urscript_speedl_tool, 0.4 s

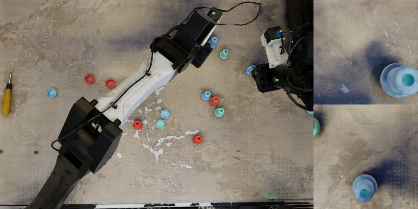R 292 686 237, -10 91 41, 98 1 22, 39. L 129 729 338, 40 79 47, 76 0 -65, 25. Camera 752, 1 98 21, 100 -1 0

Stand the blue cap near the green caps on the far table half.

speedl(in_tool([-0.002, -0.011, 0.053, 0.00, 0.00, 0.00]), a=5) # right
rq_move(146) # right
speedl(in_tool([-0.010, 0.001, 0.011, 0.00, -0.01, 0.00]), a=5) # left
rq_move(150) # left
